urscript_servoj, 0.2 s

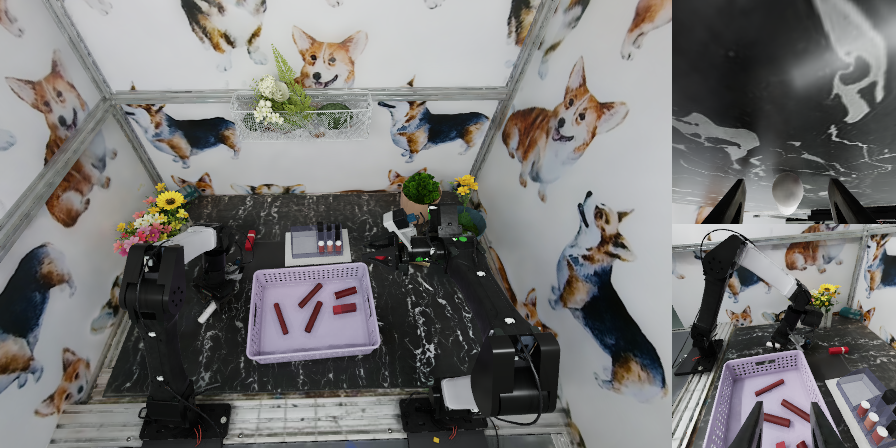R joints 0 79 64 -37 -80 -48, 286 -128 292, 8 98 -16, 99 -9 -5, 32. L joints -5 121 83 -72 -9 23, 300 305 17, -34 19 -92, -49 -87 0, 58. Camera -129 -44 889, 64 -2 -77, -3 -100 0
servoj([0.0001, 1.3725, 1.1208, -0.6383, -1.3889, -0.8367]) # right
rq_move(166) # right
servoj([-0.0799, 2.1185, 1.4437, -1.2604, -0.1645, 0.4094]) # left
rq_move(95) # left

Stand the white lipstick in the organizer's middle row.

rq_move(167) # right
rq_move(206) # left
